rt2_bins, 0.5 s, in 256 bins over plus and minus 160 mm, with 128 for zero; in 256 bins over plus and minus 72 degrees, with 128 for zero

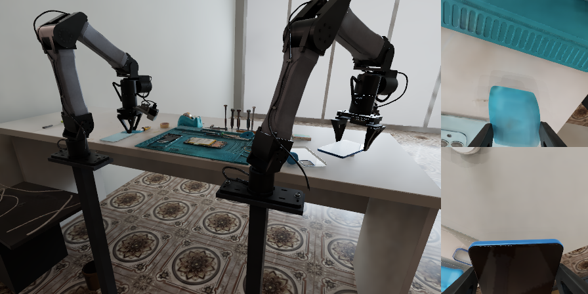R 250 -527 81, -5 5 -100, -52 -86 -2, 77. L 230 282 44, -4 1 -100, -95 -30 4, 46. Camera -526 -410 316, 87 34 -34, 37 -93 0

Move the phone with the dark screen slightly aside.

0 139 117 93 128 128 128 82 129 127 115 128 127 128 143
